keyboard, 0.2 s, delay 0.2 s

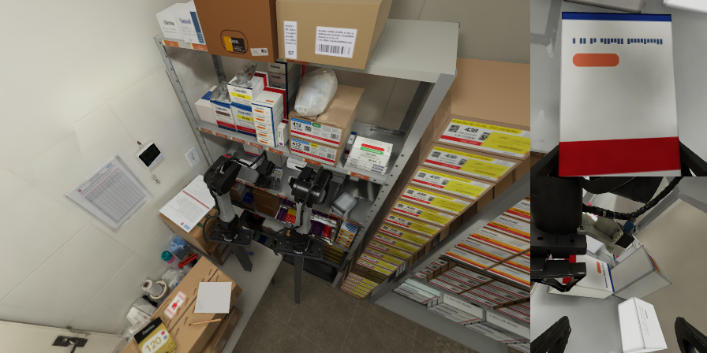R 50 943 729, -68 17 71, 41 -71 57, 92. L -82 1044 764, 19 86 47, 96 -6 -28, 92. Camera 1078, -8 78 61, 99 11 0

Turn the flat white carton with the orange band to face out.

L> w1 x5
